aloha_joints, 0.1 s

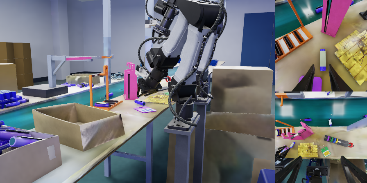R joints -13 77 97 -84 -6 -12, 272 -264 303, 45 1 -89, 1 -100 -1, 93. L joints -42 67 19 3 -7 -7, 235 39 53, 61 -38 -70, -53 -85 0, 37. Camera -165 1025 258, 39 -90 -18, -92 -39 0
[-0.726, 1.166, 0.331, 0.054, -0.119, -0.118, 0.40, -0.225, 1.336, 1.698, -1.473, -0.112, -0.203, 1.00]

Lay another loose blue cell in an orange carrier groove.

[-0.725, 1.179, 0.330, 0.079, -0.114, -0.115, 0.41, -0.225, 1.336, 1.698, -1.473, -0.112, -0.203, 1.00]
